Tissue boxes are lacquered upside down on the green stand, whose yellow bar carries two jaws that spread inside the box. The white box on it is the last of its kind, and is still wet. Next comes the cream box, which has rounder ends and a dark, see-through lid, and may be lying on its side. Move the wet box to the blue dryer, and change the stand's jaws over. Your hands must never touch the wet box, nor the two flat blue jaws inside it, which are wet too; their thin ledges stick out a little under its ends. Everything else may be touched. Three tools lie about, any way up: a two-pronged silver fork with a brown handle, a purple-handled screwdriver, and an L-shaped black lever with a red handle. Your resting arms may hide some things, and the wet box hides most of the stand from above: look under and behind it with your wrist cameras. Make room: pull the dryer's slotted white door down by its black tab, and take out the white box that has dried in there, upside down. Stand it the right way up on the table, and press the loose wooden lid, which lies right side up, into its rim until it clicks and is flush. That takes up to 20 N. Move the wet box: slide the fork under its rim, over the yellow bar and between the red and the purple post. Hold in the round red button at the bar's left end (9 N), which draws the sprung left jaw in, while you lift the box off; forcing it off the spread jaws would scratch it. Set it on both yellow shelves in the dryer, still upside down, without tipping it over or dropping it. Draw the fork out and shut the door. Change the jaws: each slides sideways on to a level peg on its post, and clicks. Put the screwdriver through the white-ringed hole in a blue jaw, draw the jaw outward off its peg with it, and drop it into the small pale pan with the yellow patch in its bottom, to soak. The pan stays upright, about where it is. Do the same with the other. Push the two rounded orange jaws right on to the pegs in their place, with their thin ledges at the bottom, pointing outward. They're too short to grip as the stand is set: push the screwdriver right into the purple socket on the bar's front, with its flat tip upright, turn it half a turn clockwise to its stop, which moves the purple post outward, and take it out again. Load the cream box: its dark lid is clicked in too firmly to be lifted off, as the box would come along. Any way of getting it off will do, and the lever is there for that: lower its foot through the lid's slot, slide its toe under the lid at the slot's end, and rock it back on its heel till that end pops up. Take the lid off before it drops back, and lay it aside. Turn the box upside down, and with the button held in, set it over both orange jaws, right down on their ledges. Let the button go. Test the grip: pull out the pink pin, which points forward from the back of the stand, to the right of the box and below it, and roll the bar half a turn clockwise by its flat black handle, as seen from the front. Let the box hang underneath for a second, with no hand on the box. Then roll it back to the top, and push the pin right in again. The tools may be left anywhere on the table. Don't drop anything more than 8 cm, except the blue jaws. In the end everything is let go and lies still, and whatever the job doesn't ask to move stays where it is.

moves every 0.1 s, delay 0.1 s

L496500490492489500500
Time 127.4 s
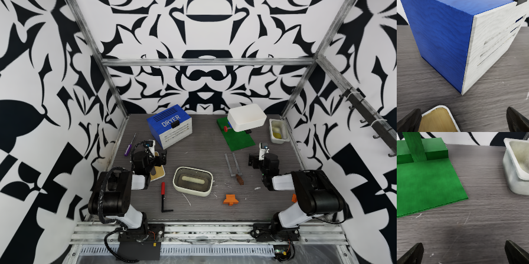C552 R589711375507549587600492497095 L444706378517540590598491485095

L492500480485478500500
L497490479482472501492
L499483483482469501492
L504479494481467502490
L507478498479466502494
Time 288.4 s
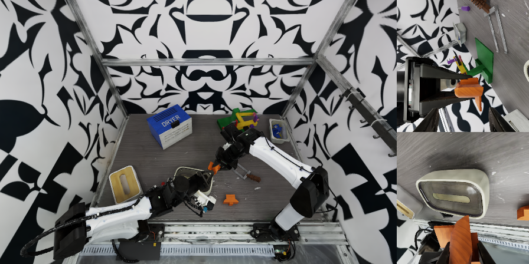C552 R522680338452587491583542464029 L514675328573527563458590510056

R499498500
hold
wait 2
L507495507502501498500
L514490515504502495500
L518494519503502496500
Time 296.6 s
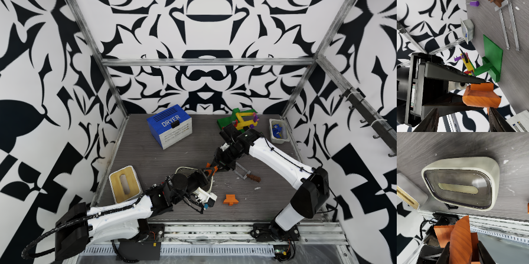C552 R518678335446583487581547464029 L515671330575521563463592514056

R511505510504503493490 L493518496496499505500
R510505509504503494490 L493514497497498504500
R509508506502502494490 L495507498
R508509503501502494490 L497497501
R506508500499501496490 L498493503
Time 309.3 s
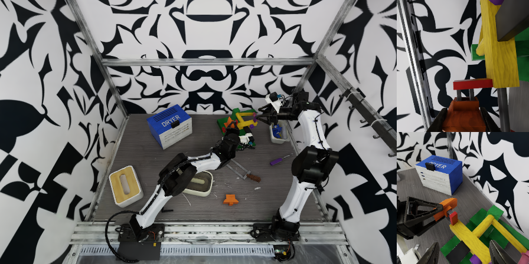C552 R577653400417539541544498590060 L548675401520502598495600499037

L505497502502501494490
L503498501502501496490
L503498501502501497490
L502498501502501497490
L502498501502501497490
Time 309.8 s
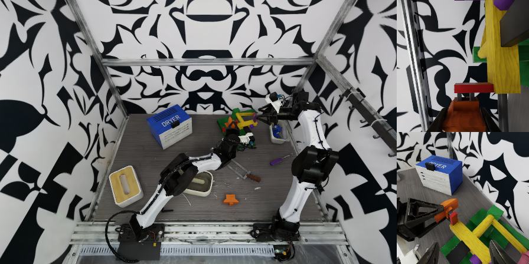C552 R577653400417539541544498590060 L549675401520501598499600500037

L502498501502501498490
L502497500
L501498500
L501498500
L501498500
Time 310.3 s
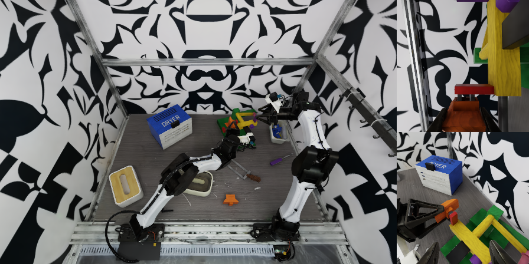C552 R577653400417539541544498590060 L549675401520499598501600501037

L501498500
L501498500
L501498500
L506498499500502500490
L511498498500504500490
L515498497500505500490
L517498495500506500490
L519498494499503502490
L521498494499501505490
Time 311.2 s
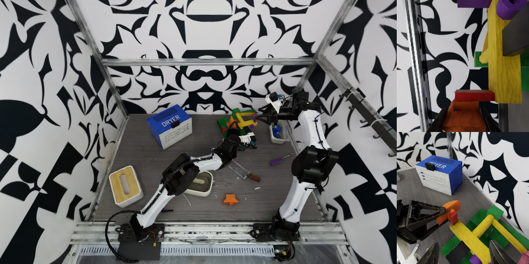C552 R577653400417539541544498590060 L551675402521499598501600501037

L520498493500505502490
L517498492501510498490
L515498490502514495490
L515498490502517493490
L516498491501513497490
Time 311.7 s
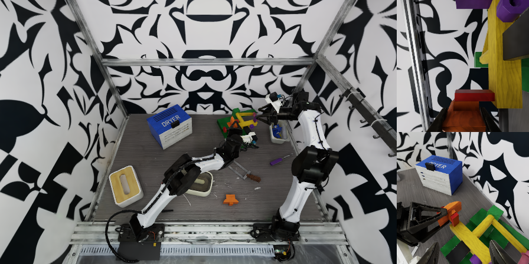C552 R577653400417539541544498590060 L552675402520498598501600502037

L516498491498508501490
L516498491498508502490
L516497491498508502490
L516497491498508501490
L516497491498508501490
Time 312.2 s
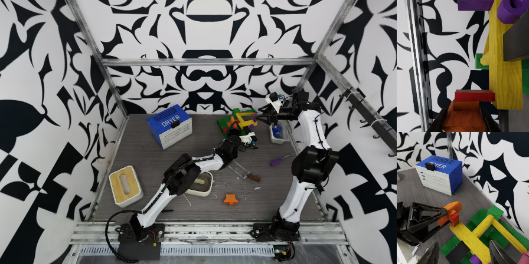C552 R577653400417539541544498590060 L552675402521497598502600503037

L516497491498508501490
L516497491498508501490
L516497491498508501490
L516497491498508501490
L516497491498508501490
L516497491498508501490
L516497491498508501490
L515497491498508501490
L515497491498508501490
L503503495498503502490
L491508499497499503490
L492503499497499502490
L494497498498500501490
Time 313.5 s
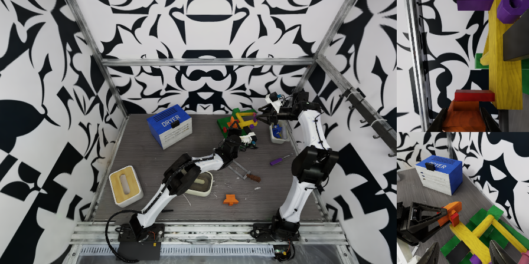C552 R577653400417539541544498590060 L552675402521497598502600503037

L496498498498501501518
L496498499498501501518
L496498498498501501517
L492494500
L492494500
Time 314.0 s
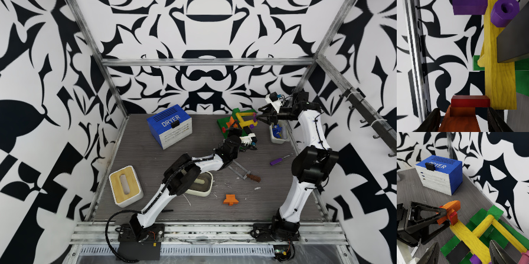C552 R577653400417539541544498590060 L553676401523498597501600502053

L492494500
L489494482499497499500
L486494465499497498500
L486500456495496500500
L488508455491496502500
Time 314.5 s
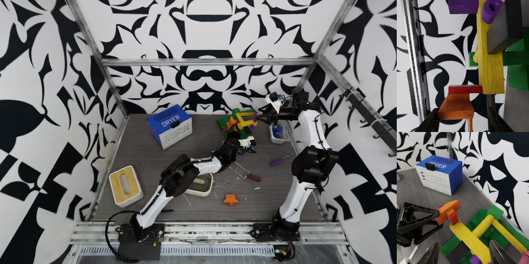C552 R577653400417539541544498590060 L551678395524501597499600499054

L488512462486494502500
L483510469483492502500
L484498472482491499506
L486491472482490498506
L489495469481492498506
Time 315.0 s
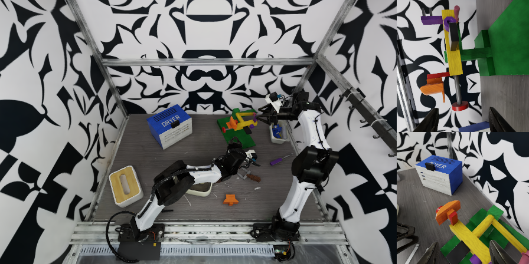C552 R577653400417539541544498590060 L549685378523523595492597478058

L493499467480494499500
L491502466479494499505
L489502467479493500500
L489503467479493500505
L490504467479493501500
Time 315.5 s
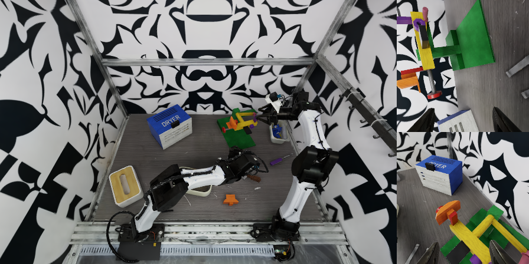C552 R577653400417539541544498590060 L548690364518549585491587452065

L490504466479494501500
L490503465479494501500
L491506464479494502506
L491508464479495502506
L493510464479495503505
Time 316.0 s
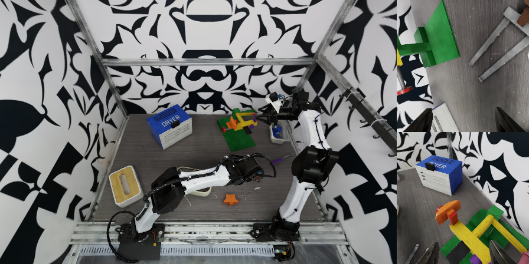C552 R577653400417539541544498590060 L547693352514569571492572431070

L493515464478495504500
L494517465478495505500
L494520465478496505500
L493521464478496506500
L494520464478497506500
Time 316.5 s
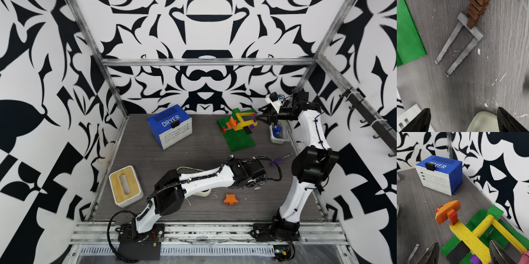C552 R577653400417539541544498590060 L546695338511586550495551414074

L496518464478497505500
L496517464478497505500
L496517463478497505500
L496517463478497505500
L497517464479498505500
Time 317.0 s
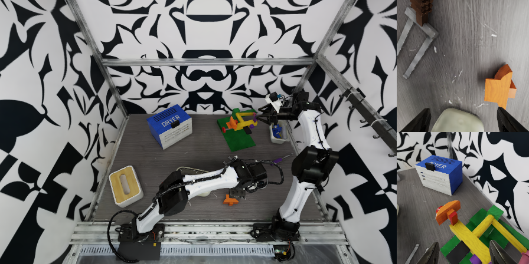C552 R577653400417539541544498590060 L544701322506597522496522403074

L498516465480498505500
L497516477485498504500
L496516487490499504500
L496512496495499503500
L495512500497500504500
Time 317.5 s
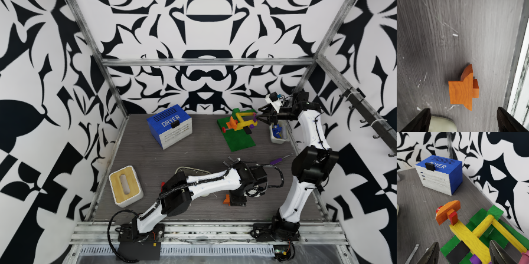C552 R577653400417539541544498590060 L544705312504600503498503400074

L495511501499500504500
L496509502500500504500
L496509503500500504500
L496509504500500504500
L496508503500500504500
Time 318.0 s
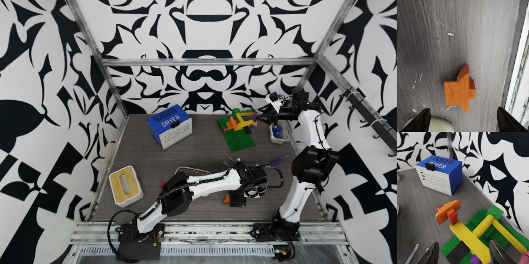C552 R577653400417539541544498590060 L544706311503600501498501400074

L497505503
L498500503
L500497503
L501496503
L501496503
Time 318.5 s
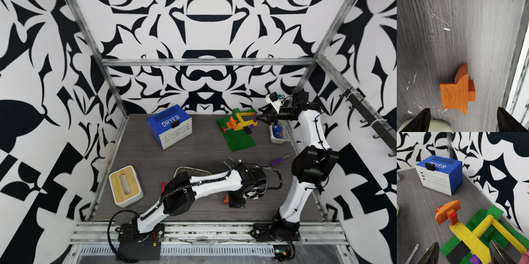C552 R577653400417539541544498590060 L543709311499600499498499400074

L501497503
L500499502
hold
hold
hold
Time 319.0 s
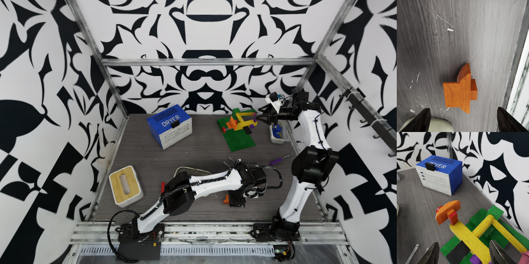C552 R577653400417539541544498590060 L543708312499600500499500400074

L502509503501500498500
L503519507501500496500
L501529507501500497500
L500531505500500499500
L502522501
L503517497
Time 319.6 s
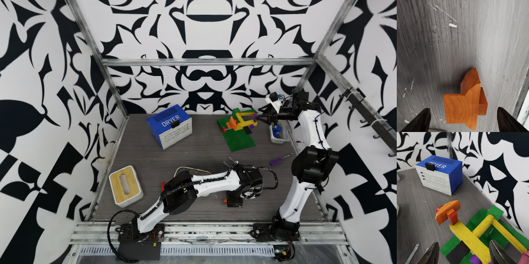C552 R577653400417539541544498590060 L542715313499600500499500400074

L500515496
L501509496
L502505497
L501504497
L500504496
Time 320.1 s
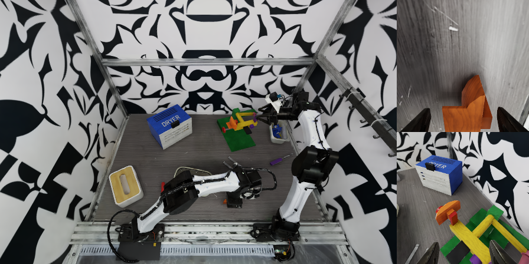C552 R577653400417539541544498590060 L542718313501600501499501400074

L500504496
L500503496
L500501498
hold
hold
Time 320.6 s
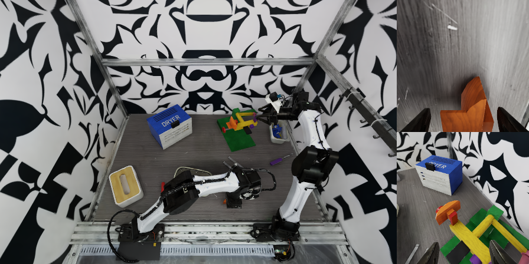C552 R577653400417539541544498590060 L542720313500600501499501400074

hold
hold
L500499499500500501460
L500499499500500501460
L500499499500500500460
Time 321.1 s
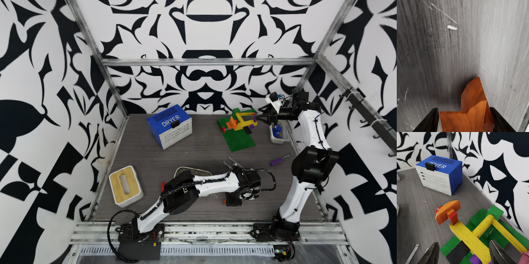C552 R577653400417539541544498590060 L542720313500600501499501400051

L500499500500500500460
L500499500500500500460
L500499500500500500460
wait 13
R502498491502501502500 L499481500498499499490
R504497481504502505500 L498462500496497498490
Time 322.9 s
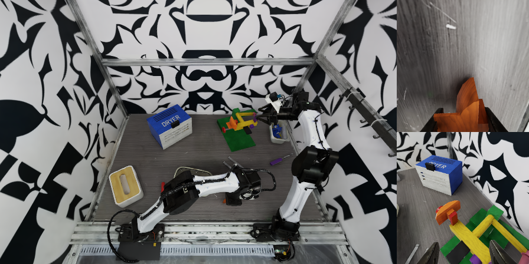C552 R577653400417539541544498590060 L541719313500600501499501400046

R502491473505505508500 L489453514493489490490
R499478471509507510500 L479452525490482482490
R490470472511507512500 L466447542486472476490
R483468473512507513500 L466444552484466472490
R484472477511510514500 L476442553484464469490
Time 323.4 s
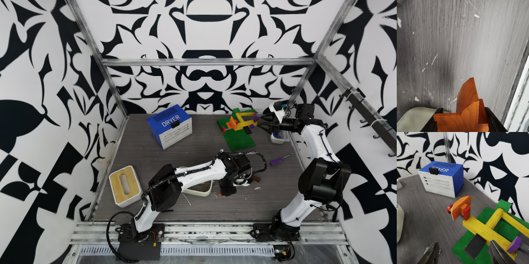C552 R577654387418531549552502586060 L533703322515599493518490402046

R486474481510513514500 L482443547483465468490
R487472483511516516500 L490439545484466467490
R488469483512518517500 L493434546485466465490
R488466479513524522500 L495431547486466465490
R488463474515528527500 L496428548487465464490
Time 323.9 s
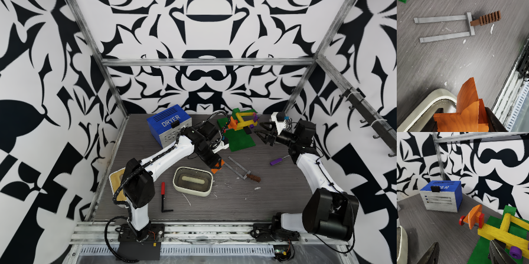C552 R570651375424513564565506576060 L523681344552585495554463424046

R487463470516530530500 L498430547487464465490
R489462470517532531500 L499432547486464465490
R494462474516531530500 L501434546488464467490
R498466477515531529500 L501436546490464468490
R500471483513529527500 L507441538492468471490
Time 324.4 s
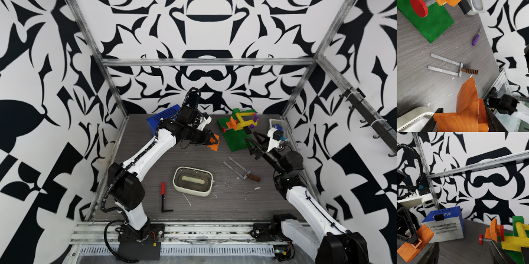C552 R558646360440487579578517561060 L520662361575565512564435459046

R498477485511527525500 L511445531493471472490
R495475493510522523500 L513449528495474475490
R491471499510518521500 L514452526497475477490
R495477510508513515500 L522454519498478479490
R498479516506508511500 L527453514499479480490
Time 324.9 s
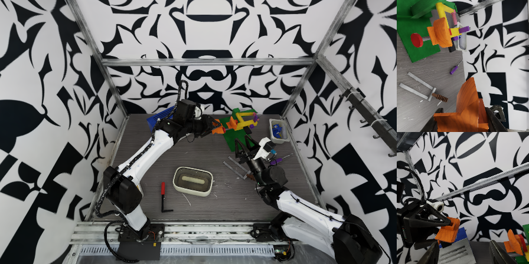C552 R546640353460467586581530550060 L523646372581547534553416491046

R505481511505506508500 L532457506502484483490
R506485504504504506500 L535462501504488486490
R506490500503503504500 L532477498503493490490
R505492500502502503500 L528489497501497494490
R504492500502502503500 L518495504501498496490
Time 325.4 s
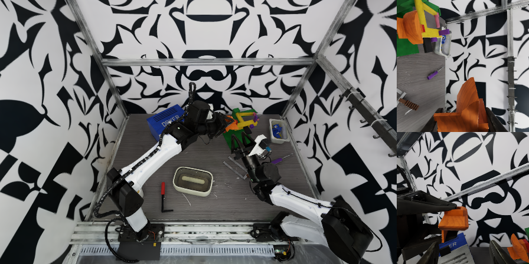C552 R544639358465464587582533546060 L535636368582538544541409501046

R504492500502502503500 L510496509502498497490
R504492500502502503500 L505495510503498497490
R504492500502502503500 L503494509503498497490
R504493500502502503500 L503494509503498497490
R503493500502502503500 L504494508503499497490
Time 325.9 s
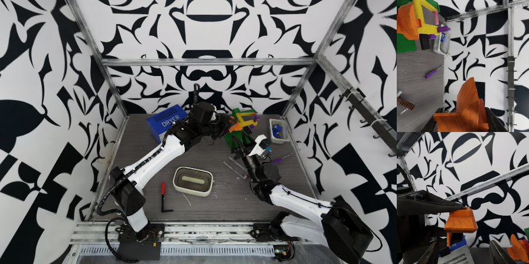C552 R544639358466464587582533546060 L539636367582538544541409503046

R502495500 L504494508503499497490
R500498501 L503494506503499497490
L502495504502499498490
R499502501 L501496502
L500498501
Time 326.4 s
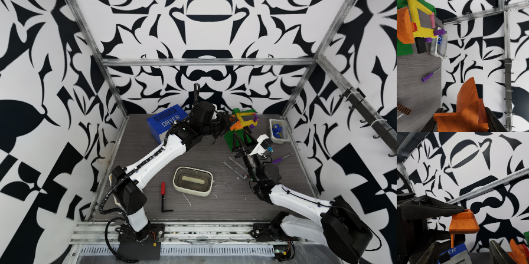C552 R545637358469461587582535545060 L540635369582535546538408502046

hold
hold
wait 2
R496498507499498499500
R493495515498497498500
R492493520498498498500
